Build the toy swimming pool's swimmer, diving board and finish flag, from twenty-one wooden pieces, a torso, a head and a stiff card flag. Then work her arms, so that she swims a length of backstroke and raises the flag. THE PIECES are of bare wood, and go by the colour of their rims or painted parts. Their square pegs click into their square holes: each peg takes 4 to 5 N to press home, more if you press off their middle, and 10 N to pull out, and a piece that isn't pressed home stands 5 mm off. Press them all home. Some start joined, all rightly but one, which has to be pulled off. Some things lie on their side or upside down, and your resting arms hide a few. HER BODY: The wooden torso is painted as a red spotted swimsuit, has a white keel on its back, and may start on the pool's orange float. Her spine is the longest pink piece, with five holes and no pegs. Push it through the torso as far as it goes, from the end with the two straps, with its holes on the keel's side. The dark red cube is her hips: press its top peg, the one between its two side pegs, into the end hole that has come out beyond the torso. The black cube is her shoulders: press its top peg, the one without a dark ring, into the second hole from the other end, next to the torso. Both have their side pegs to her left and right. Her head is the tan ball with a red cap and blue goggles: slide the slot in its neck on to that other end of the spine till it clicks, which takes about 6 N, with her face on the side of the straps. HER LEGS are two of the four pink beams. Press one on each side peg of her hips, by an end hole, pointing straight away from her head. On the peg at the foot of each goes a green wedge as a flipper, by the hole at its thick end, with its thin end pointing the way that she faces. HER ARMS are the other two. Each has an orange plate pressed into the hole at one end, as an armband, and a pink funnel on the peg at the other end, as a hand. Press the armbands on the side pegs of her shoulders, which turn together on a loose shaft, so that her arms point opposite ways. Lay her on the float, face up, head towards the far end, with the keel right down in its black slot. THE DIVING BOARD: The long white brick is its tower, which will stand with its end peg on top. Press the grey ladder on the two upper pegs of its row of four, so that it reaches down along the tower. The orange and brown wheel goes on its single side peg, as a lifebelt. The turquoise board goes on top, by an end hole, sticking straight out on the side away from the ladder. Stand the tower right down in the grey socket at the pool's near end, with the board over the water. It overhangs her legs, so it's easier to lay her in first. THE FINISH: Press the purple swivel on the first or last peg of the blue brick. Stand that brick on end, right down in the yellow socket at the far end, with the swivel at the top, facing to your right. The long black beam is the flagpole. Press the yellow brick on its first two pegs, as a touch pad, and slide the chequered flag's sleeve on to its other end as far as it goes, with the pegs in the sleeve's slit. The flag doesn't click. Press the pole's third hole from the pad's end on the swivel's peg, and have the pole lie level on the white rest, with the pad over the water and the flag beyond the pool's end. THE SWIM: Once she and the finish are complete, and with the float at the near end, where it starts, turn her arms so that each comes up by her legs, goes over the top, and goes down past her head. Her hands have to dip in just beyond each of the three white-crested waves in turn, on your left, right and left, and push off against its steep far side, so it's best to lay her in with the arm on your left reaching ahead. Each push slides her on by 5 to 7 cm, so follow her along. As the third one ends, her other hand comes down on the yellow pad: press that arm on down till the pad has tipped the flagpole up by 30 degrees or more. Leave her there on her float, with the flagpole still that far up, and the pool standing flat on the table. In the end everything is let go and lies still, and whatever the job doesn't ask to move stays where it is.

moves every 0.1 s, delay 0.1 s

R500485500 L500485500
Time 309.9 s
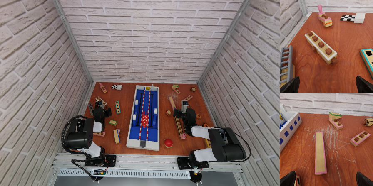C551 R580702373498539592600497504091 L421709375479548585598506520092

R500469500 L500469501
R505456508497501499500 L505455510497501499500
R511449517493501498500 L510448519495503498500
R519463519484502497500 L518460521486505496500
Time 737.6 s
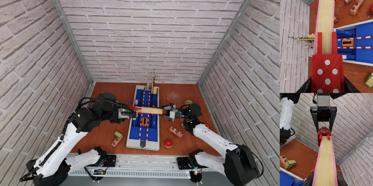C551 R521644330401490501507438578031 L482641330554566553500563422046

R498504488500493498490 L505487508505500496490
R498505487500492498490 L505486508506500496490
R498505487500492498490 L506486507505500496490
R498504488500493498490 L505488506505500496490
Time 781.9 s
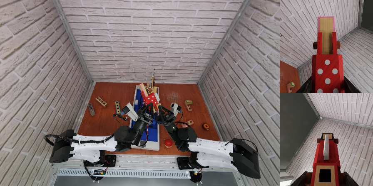C551 R519624327444443560468581548053 L511621330543470585530416455046

R504504498505503489490 L506506498499502503490
R501507499504503489490 L506505497500502502490
R499509500503502489490 L505505497
R498510500502502491490 L505504497
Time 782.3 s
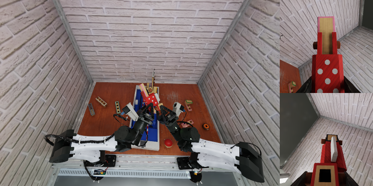C551 R521623326443443559474581553053 L511622330543470585531416455046

R497510501501501492490 L505504497
R498509500500500494490 L505504497
R498508500500499495490 L505504497
R499506499500499496490 L505504497
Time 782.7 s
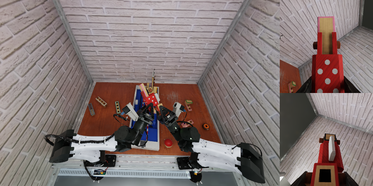C551 R520624327442445560478582553053 L511622330543470585531416455046

R499506499500499497490 L505504498
R499506500500499497490 L504504499
R499506500 L503504499
R499506500 L503504499
R499506500 L503504499
R499506500 L503504499
R499506500 L503504499
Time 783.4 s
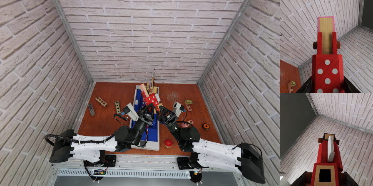C551 R520624327441445560479582554053 L511622329544470585531416455046

R499506500 L503504499
R499506499 L503504499
R499505500 L503503499
R499504500 L502502499
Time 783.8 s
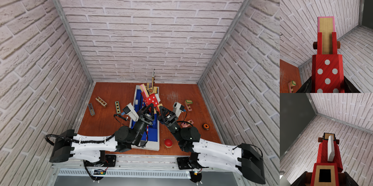C551 R520625327440446559479582554053 L512622329544471585532417455046

R499503500 L502501499
R499503500 L502501499
R499503500 L502501499
R499503500 L502501499
R500502500 L502501499
L502501499
hold
R499502500
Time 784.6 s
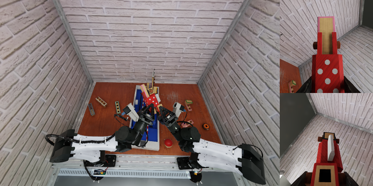C551 R520625326440446559480582554053 L512622329544471585531416455046

R499502500
R501504500499501500490
R502507500499502500490
R503507500
R504504501500503501490
R504500501500503502490 L498498501
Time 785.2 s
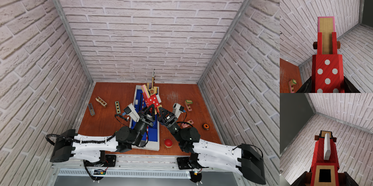C551 R520628327439448560482583553053 L513623329546471584532417454046

R504498501500503503490 L497498501
R504498501500503503490 L496498501
R504498501499502503490 L496498502
R504498501499502503490 L496498502
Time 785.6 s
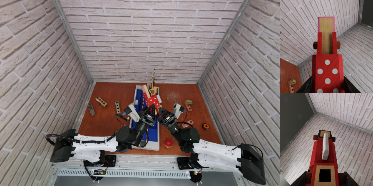C551 R520628326439448560482582554053 L513623329546471584531417454046

R503498502499502503490 L496498502
R504498502499502503490 L496498502
R504498502499502503490 L496498502
R504498502499502503490 L496498502
R504498502499502503490 L496498502
R504498502499502503490 L496498502
R503498501499502503490 L496498502
R502498501499502503490 L496498502
R502498501 L496498502
R502498501 L496498501
